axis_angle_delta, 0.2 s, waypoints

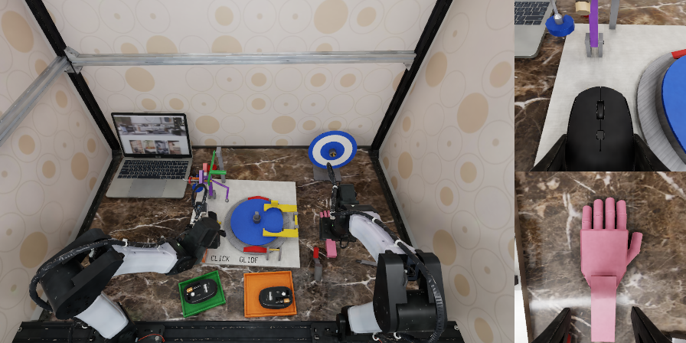R 289 -304 61, 29 -2 -96, -8 -100 0, 59. L 321 112 47, 78 -4 -63, -4 -100 1, 61. Camera -135 -54 879, 65 0 -76, -1 -100 0

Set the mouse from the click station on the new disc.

right position: 0.0 0.0 0.0; gripper: 6.0
left position: -0.5 -0.3 4.3; rotation: 0.13 0.99 -0.01 4.9; gripper: 2.0
